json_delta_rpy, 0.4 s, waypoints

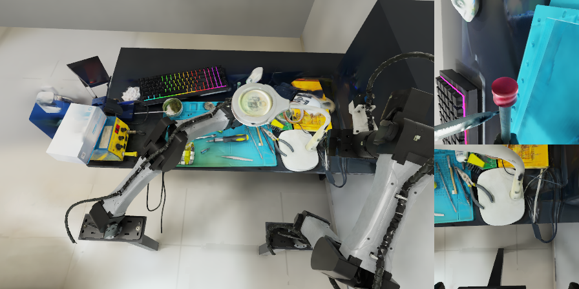R 190 -358 299, 46 -1 -89, -2 -100 0, 93. L 508 -87 35, 80 4 -60, -58 -22 -79, 6. Camera -118 -35 849, 47 1 -88, 4 -100 1

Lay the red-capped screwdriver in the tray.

{"right": {"position": {"x": 0.0, "y": 0.0, "z": 0.1}}, "left": {"position": {"x": -0.5, "y": 9.7, "z": -1.2}, "rotation": {"roll": 3.7, "pitch": 0.0, "yaw": 3.0}, "grip": 0.01}}
